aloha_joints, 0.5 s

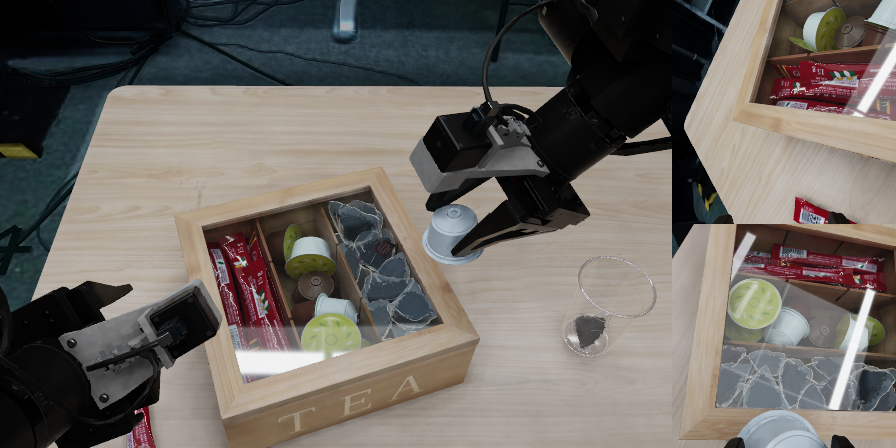R joints 12 93 80 -71 -38 -101, 279 -58 173, -7 63 -78, 91 35 21, 43. L joints 5 16 22 -39 20 65, 203 196 143, 81 -27 -52, -58 -46 -67, 46. Camera -54 49 552, 66 -2 -75, -1 -100 1
[0.087, 0.285, 0.386, -0.676, 0.354, 1.128, 0.50, 0.215, 1.629, 1.404, -1.243, -0.666, -1.764, 0.47]

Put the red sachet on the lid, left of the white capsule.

[-0.181, 0.813, 0.709, -0.950, -0.174, 0.007, 0.50, 0.464, 1.528, 1.151, -0.736, -0.669, -1.362, 0.42]
